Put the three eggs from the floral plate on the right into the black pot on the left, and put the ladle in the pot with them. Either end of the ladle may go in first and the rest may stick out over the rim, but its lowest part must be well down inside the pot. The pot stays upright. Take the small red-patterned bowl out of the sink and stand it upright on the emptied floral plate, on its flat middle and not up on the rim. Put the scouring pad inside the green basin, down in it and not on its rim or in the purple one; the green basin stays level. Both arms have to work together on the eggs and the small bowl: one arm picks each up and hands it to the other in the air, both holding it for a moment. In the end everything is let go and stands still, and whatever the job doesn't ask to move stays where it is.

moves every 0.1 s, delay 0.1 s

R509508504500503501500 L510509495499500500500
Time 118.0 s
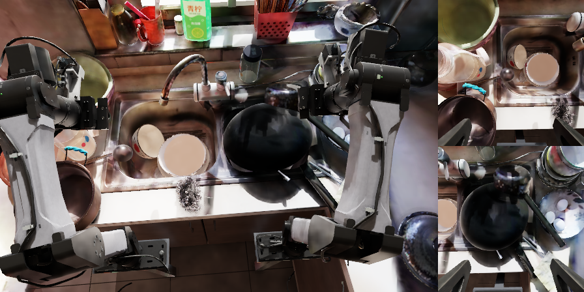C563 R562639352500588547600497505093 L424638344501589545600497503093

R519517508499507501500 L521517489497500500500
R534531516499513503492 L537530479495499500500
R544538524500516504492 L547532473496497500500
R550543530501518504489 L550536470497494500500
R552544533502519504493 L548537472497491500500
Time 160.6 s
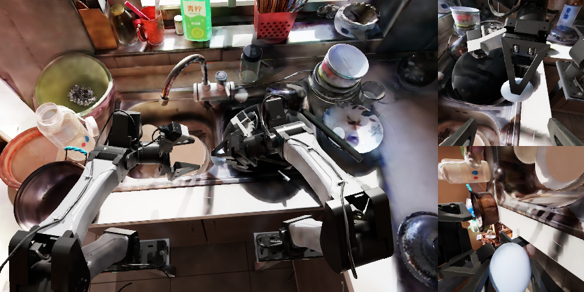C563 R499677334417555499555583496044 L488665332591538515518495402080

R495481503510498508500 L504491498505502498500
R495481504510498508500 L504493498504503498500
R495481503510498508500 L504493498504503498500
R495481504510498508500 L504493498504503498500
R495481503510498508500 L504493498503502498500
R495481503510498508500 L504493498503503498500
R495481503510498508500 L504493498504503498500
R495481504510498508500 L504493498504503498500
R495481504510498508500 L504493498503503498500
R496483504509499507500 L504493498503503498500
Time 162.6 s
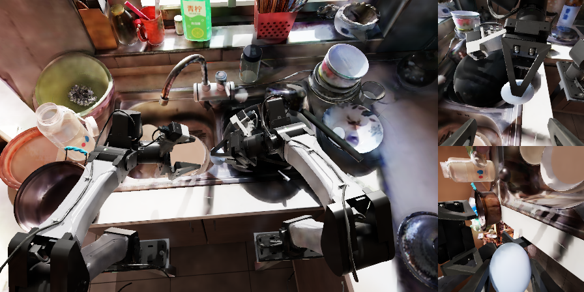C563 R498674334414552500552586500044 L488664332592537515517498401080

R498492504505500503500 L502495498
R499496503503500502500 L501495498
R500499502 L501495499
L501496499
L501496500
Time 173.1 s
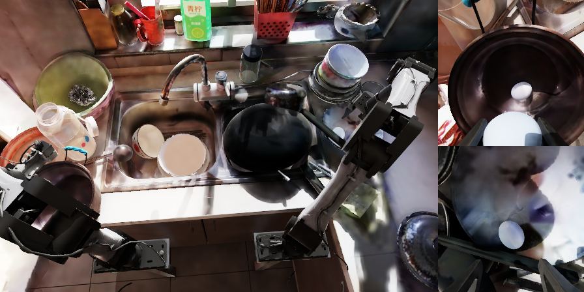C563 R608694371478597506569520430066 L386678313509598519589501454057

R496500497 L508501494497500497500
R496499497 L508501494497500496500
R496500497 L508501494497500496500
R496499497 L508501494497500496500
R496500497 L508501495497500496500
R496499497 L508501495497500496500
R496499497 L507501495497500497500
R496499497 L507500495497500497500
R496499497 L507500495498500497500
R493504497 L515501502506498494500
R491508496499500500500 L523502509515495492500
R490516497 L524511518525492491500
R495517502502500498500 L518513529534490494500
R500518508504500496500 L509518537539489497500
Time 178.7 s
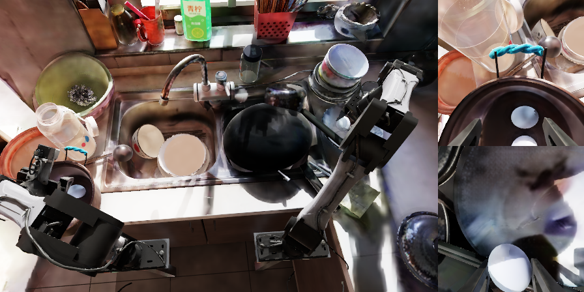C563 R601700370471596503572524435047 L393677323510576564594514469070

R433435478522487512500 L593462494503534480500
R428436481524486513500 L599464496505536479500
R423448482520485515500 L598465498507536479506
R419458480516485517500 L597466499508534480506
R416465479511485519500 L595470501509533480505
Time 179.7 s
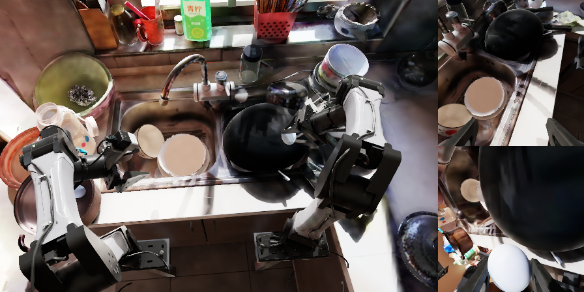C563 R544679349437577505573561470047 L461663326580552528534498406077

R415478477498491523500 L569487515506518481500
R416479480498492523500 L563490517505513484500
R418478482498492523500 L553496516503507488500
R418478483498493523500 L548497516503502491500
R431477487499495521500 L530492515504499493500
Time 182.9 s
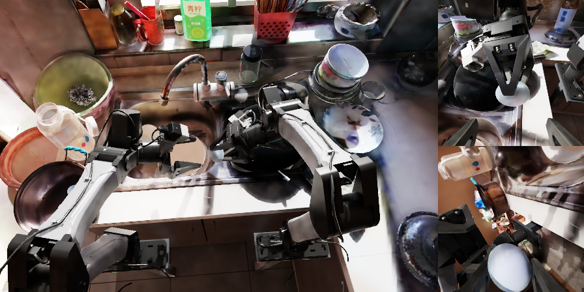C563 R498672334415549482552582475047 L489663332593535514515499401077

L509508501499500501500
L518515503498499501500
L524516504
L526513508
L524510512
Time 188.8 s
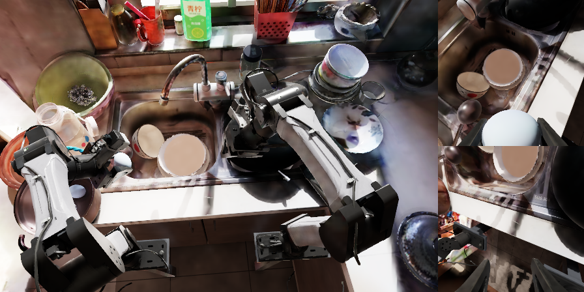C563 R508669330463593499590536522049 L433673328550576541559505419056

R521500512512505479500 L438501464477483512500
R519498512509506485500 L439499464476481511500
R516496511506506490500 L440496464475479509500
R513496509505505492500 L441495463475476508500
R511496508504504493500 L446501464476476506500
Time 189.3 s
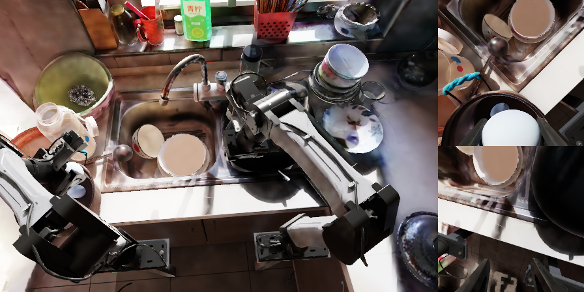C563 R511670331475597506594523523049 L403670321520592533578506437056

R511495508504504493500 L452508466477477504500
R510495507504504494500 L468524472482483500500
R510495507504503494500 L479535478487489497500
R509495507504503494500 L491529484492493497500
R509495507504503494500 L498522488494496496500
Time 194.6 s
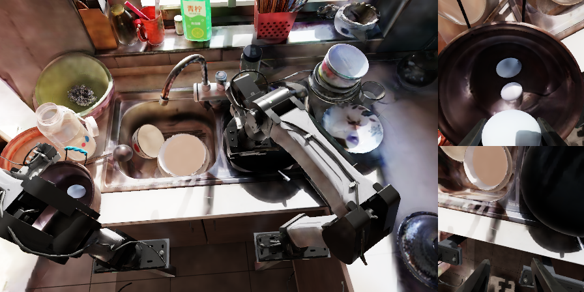C563 R514668333481598511596517521049 L390681311513597519593495463056

L474501519519469518500
L467503518517466521500
L463502520518465522500
L460500522519464523500
L458501523520464524500
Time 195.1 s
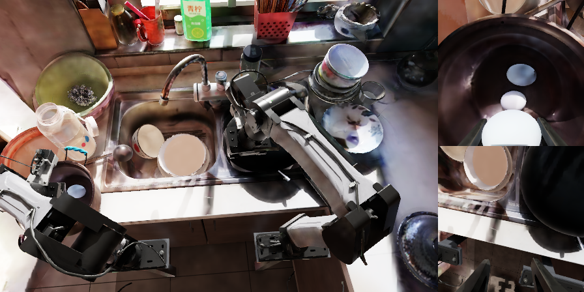C563 R514668333481598511596517521049 L387689312491595530600509503056

L458502525521464524500
L460511523518470522500
L461518521515477519500
L464512519512485518500
L466505519510491516500
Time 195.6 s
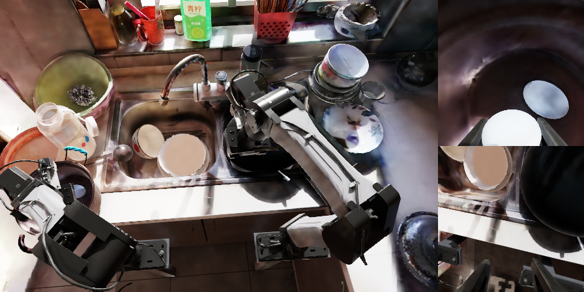C563 R514668333481598511596517521049 L382703313470590532592517536056

L473502517508496514500
L474498518508498514500
L476491517508499514500
L478487516508500514500
L477482514507500514500
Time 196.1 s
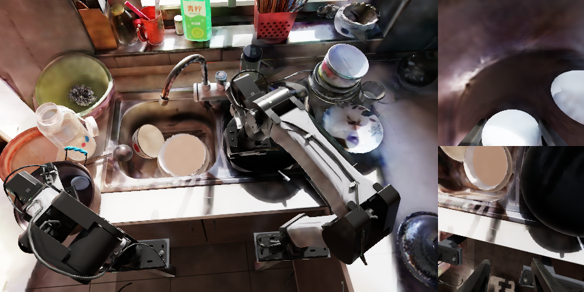C563 R514668333481598511596517521049 L380709313468589531590519540056

L477482512506501513500
L478482512505501513500
L479482512505501512500
L480483513505501512500
L480483512505501512500
L480483512505501512500
L480483512505501512500
L480483512505501512500
L480483512505501512500
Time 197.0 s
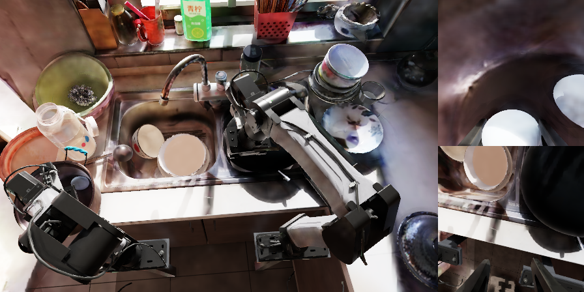C563 R514668333481598511596517521049 L379708314466588532589520540056

L482484511504501511500
L485486510504501509500
L487488508503500507500
L489489507503500506500
L490489507503500506500
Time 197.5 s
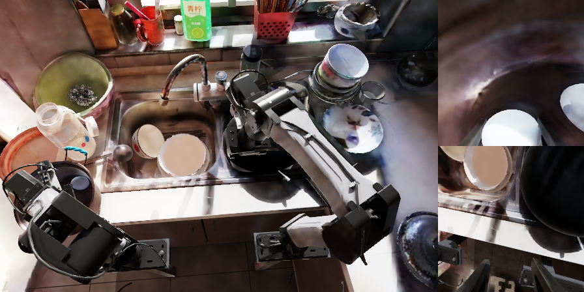C563 R514668333481598511596517521049 L377707315462586533589523540056

L490489507503500506500
L490489507503500506500
L491490507504500506500
L491490507504501505500
L491490507504501505500
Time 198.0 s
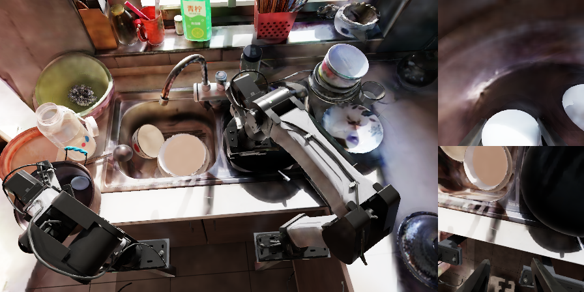C563 R514668333481598511596517521049 L376707315461586533588524540056

L492490507503500505500
L492490507503501505500
L492491507503500505500
L492490506503500505500
L492490506503500505500
L492490506503500505500
L492491507503500505500
L492490507503500505500
L492490507503500505500
L492490507504500505500
L492490507504500505514
L492490507504500504514
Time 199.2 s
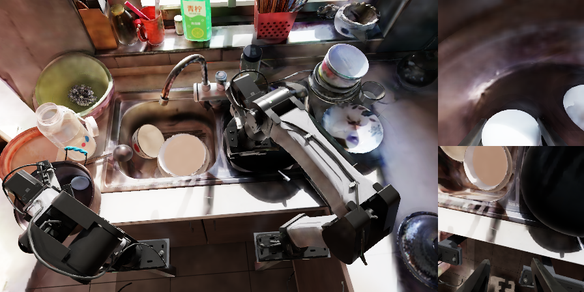C563 R514668333481598511596517521049 L376707315461586533588525540060

L492491507503500504509
L493491506503500504500
L493491506503500504500
L493491506503500504500
L493465512507502505500
L494439518510504506500
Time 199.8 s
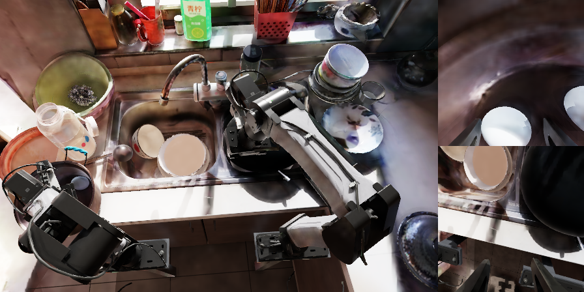C563 R514668333481598511596517521049 L376706315460585533588525540069

L494426511506502504500
L499430501500500500500
L527450501494507497496
L551465504490514497500
L573482511489523501490
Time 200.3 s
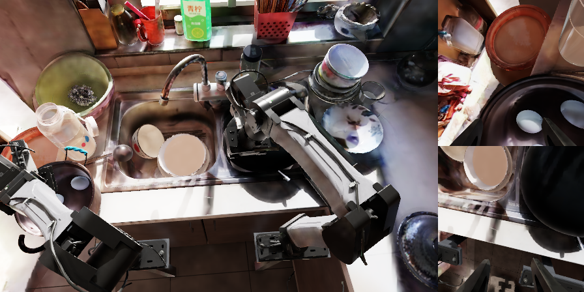C563 R514668333481598511596517521049 L376679321455580540588532536065

L579491515489526505492
L579501516488527508489
L577510515487526509493
L569520516486525509489
L561523519486523509491
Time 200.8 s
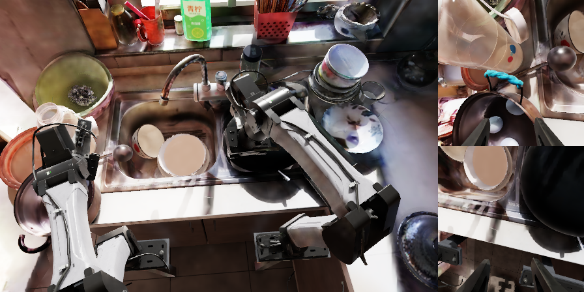C563 R514668333481598511596517521049 L412676335469581550590543487047

L549533528486523509494
L542542536486524508500
L527549546488523506500
L519551554491524504500
L513550560494525502500
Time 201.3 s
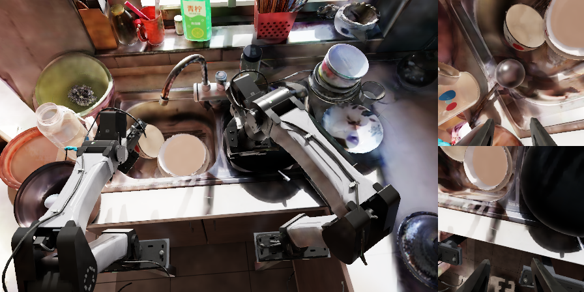C563 R514668333481598511596517521049 L428697347477590536576540449042

L514549565495527499500
L514535571501524498500
L510526573505519498500
L507517572510514500500
L504514571512510501500
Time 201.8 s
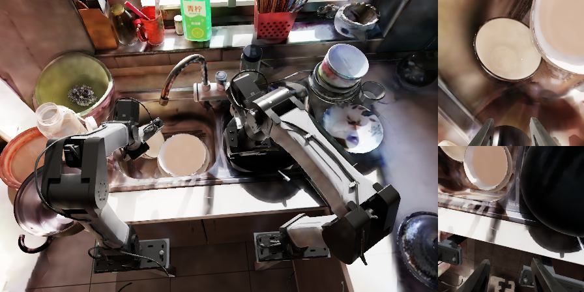C563 R514668333481598511596517521049 L432716368485593533559535427042

L502511564512507501500
L501509560511505501500
L501504542508504501500
L500500526506502500500
L500499512504501500500
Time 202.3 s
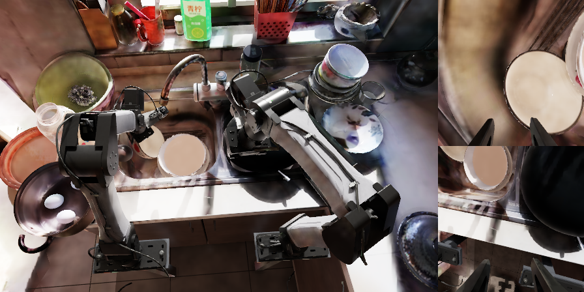C563 R514668333481598511596517521049 L432720385484589542553544428042

L500499508
L500500507
L499501506
L499501505
L500501505
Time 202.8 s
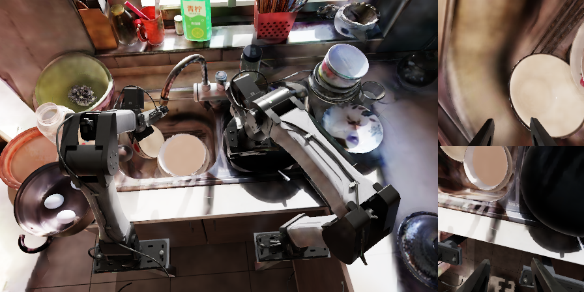C563 R514668333481598511596517521049 L432720386484589544553545428042

L500501505
L499501505
L500501505
L499501505
L499501505
L500501505
L500501505
L499501505
L499501505
L499501505
L500501505
L494510511501500498500
L489519517501499497500
L488526521501499496500
L491527521502500496500
L497523520502501496500
L500520521503502497500
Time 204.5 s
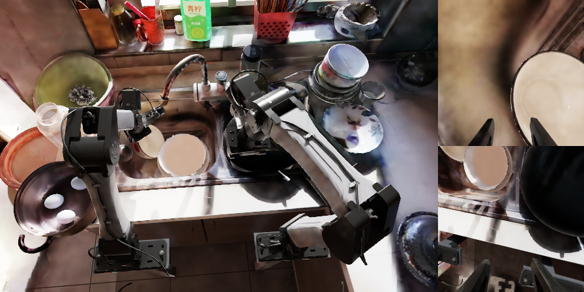C563 R514668333481598511596517521049 L427729390484589542555543429042

L500518520503501497500
L499517518503501497500
L500512513502501497500
L501506510502501497500
L504501505501501498500
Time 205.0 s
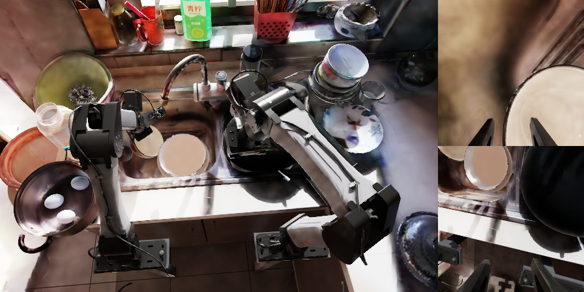C563 R514668333481598511596517521049 L426735394485589543555544429042

L507499503
L507500502
L506500502
L504500502
L503500502
L504500502
L504500502
L504500502
L503500502
L503500502
L504500502
L504500502
L503500502
L502500502
L502500502501501499460
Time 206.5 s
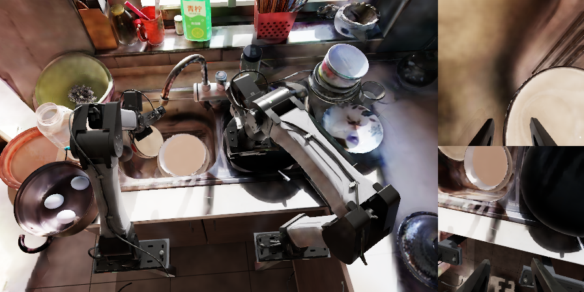C563 R514668333481598511596517521049 L427735395485589543555544429042

L502500502501501499460
L502500502501501499483
L500501500500500500493
L500501499500500500493
L500501499500500500493
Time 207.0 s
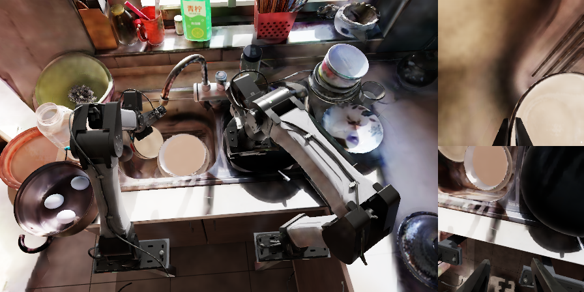C563 R514668333481598511596517521049 L427735395487589544555544429009

L494482513505497502493
L489464526511493503493
L491454522509488501493
L494446517506483498493
L506449502500479491493
L518451492496476484493
L527453480493473480493
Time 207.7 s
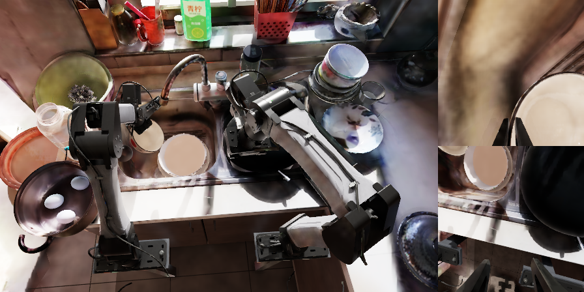C563 R514668333481598511596517521049 L427727398485589542569540440009

L531458470489472477493
L534459454488472473493
L533457442489471470493
L532457427492473469493
L530459417494476469493
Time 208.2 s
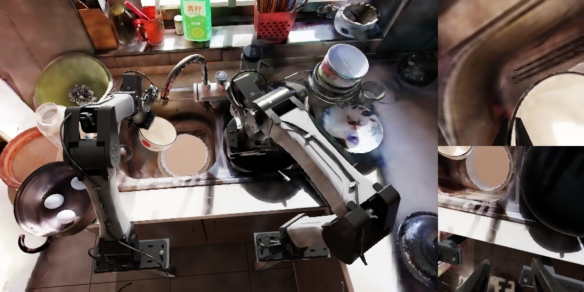C563 R514668333481598511596517521049 L435714385500595532593511466009

L526461415498479471493
L523462418501481472493
L525462426504483474493
L528462432506485476493
L536466444505487481493
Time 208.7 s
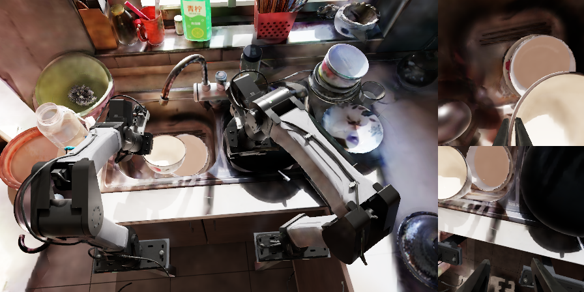C563 R514668333481598511596517521049 L444701353519591538598485487009

L544471452504490486493
L555473465504493490493
L555474473504492494493
L552472481505490497493
L549470486507487498493
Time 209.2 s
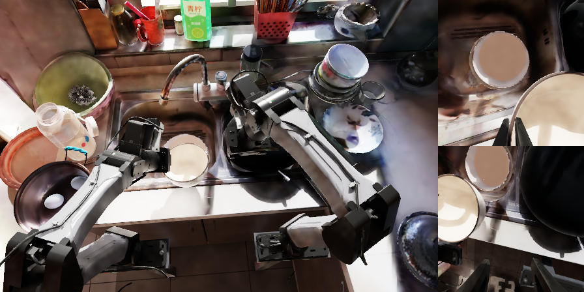C563 R514668333481598511596517521049 L467691339528585544596476486009

L543467492508486498493
L540461499510485497493
L523468507509486497493
L507478510507487497493
L490496505503489502493
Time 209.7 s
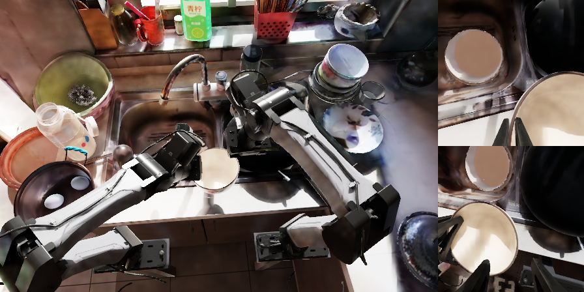C563 R514668333481598511596517521049 L484684334527584548596476489009

L484507499499492506493
L487506499499494505493
L489504500500495504493
L492500502502495502493
L494498503503496501493
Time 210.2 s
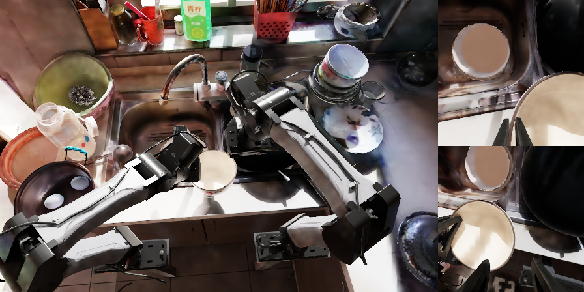C563 R514668333481598511596517521049 L481686333521586546598480494009

L494498504503496501493
L494498504503496501493
L494498504503496501493
L494498504503496501493
L494498504503496501493
L494498503503496501493
L495498503503497501493
L497497503503498500493
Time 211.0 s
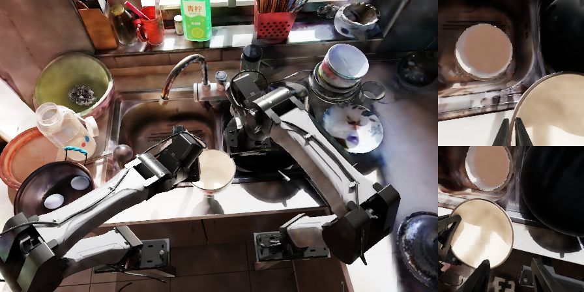C563 R514668333481598511596517521049 L480687333519586547598481496009

L498496502
L499496502
L499495502
L499495503
L499495503
L499495502
L500495502
L500495502
R493519499496499502500 L499495503
R485538498491498505500 L499495503
R485551495488498503500 L499495502
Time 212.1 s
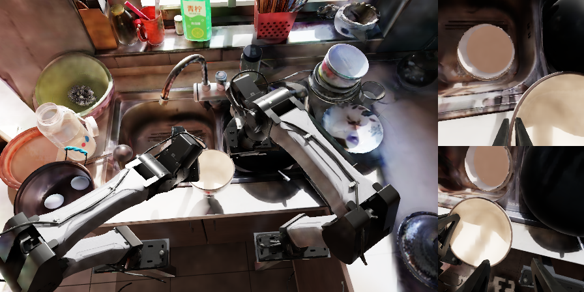C563 R514672333481598507596517520049 L479687333518586547598481496009

R484551495489499503500 L500495502
R484540498494499504500 L500495502
R485533500498500505500 L499495502
R486530501500500505500 L499495503
R488529501500501505500 L499495503
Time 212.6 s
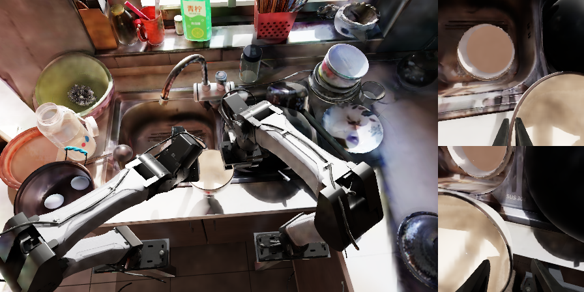C563 R511689330483598497596517520049 L479687333518586547598481496009

R489520501500501504500 L499495502
R491511502500501504500 L500495502
R497500502501501501500 L500495502
R505493500502501498500 L500495502
R505493499 L499495502
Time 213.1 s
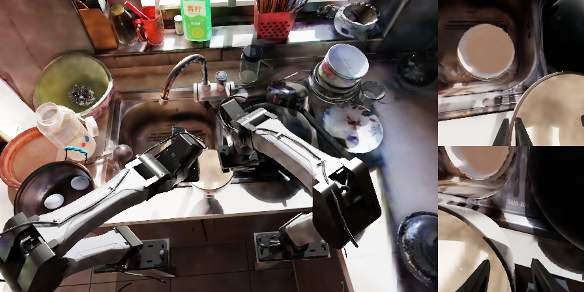C563 R509693331482598498596518520049 L479687333518586547598481496009

R503493500 L499495503
R502493500 L499495503
R502493500 L499495502
R502493500 L500495502
R502493501 L500495502
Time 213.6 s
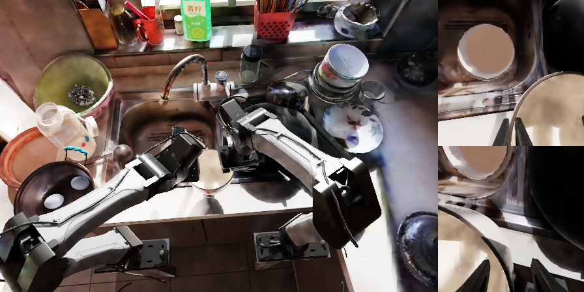C563 R510693331483599499596517520049 L479687333518586547598481496009

R501494501 L499495502
R500497500 L499495503
L499495502
L500495502
L500495502
L499495502
L499495503
R501500500500500500460 L499495502
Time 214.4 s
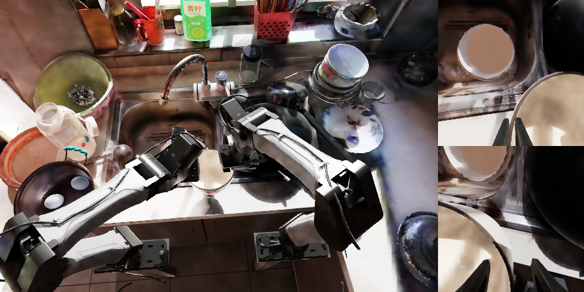C563 R510691331483598500597517520049 L479687333518586547598481496009

R501500500500500500460 L500495502
R501500500500500500473 L500495502
R502501500500500499491 L499495502
R502501500500500499492 L499495502
R502501500500499500492 L499496502
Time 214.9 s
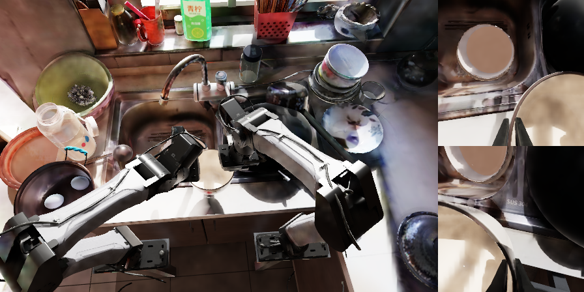C563 R510691331483598500597517518009 L480687333518586547598481496009

R502501500 L499495502
R502501500 L499495502
R502501500 L499495502
R502501500 L499496502
L499496502
L499495502
L499496502
L499496502
L499496502
L499496502
L499496502
L500496502
L500496501
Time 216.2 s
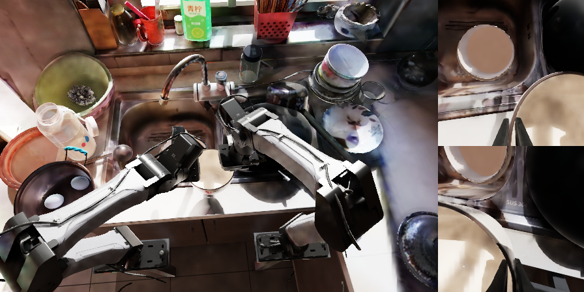C563 R510691331482598501597517519009 L479687333518586548598481497009

R501501498 L500496501
R501501498 L500497501
R501501498 L500497501
R501501498 L501497501
R501501498 L500497501
R501501498 L500497501
R501501498 L500497501
R501501498 L501497501
R501501498 L501497501
R501501498 L500497501
R501501498 L500497501501501499535
R501501498 L500497500501501499535
